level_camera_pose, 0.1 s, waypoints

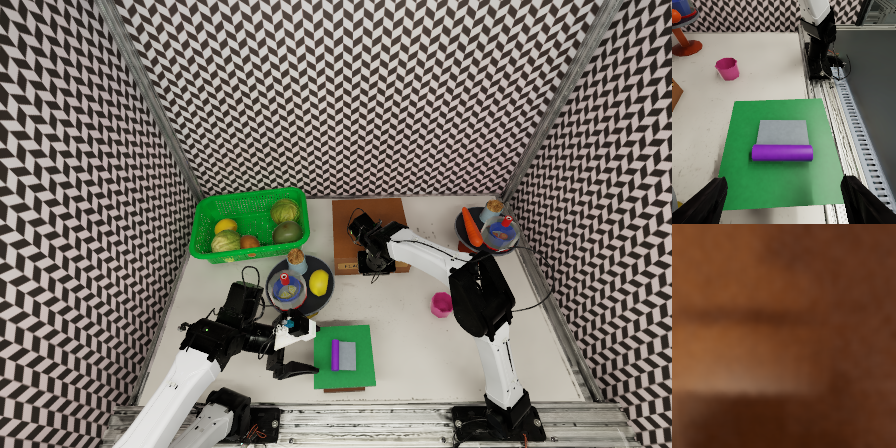R 96 833 501, -1 97 25, 100 1 4, 30. L -64 700 229, 87 49 0, 0 0 -100, 81. Camera 892, -1 77 63, 100 2 0
R524708375499597525600501504030 L484675307587549500500500400081

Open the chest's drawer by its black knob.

R524708375499597526600500502000 L484675307587550500500499400081
